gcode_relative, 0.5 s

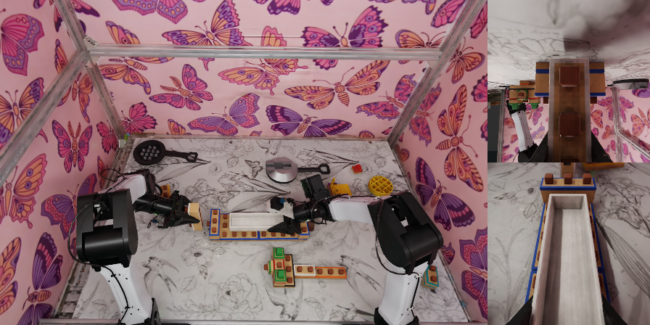R 325 -28 43, 0 83 -56, 100 1 3, 52. L 319 211 90, 2 -84 -54, 100 1 2, 31. Camera -116 71 879, 64 -1 -77, 0 -100 1

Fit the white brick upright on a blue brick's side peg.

T1 G91 G1 X0.0 Y-0.6 Z0.0 A0.0 B0.0 C0.0 S36.8
T2 G91 G1 X0.0 Y-7.6 Z-0.3 A-0.3 B0.2 C0.0 S16.0
